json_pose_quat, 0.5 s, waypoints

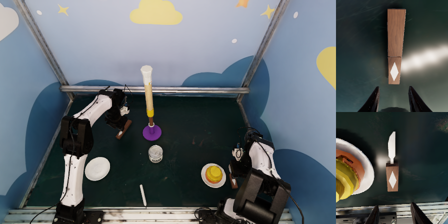R 161 -396 82, -11 0 -99, -1 -100 0, 45. L 435 199 65, -2 1 -100, -41 -91 0, 45. Camera -125 -53 885, 64 -2 -77, -1 -100 2
{"right": {"position": [0.161, -0.396, 0.082], "rotation": [0.000, -0.998, 0.005, 0.055], "gripper": 0.045}, "left": {"position": [0.435, 0.199, 0.065], "rotation": [0.001, -0.978, 0.209, 0.012], "gripper": 0.045}}

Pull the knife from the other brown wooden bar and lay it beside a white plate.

{"right": {"position": [0.161, -0.396, 0.081], "gripper": 0.046}, "left": {"position": [0.436, 0.198, 0.027], "rotation": [-0.002, -0.978, 0.209, 0.005], "gripper": 0.046}}
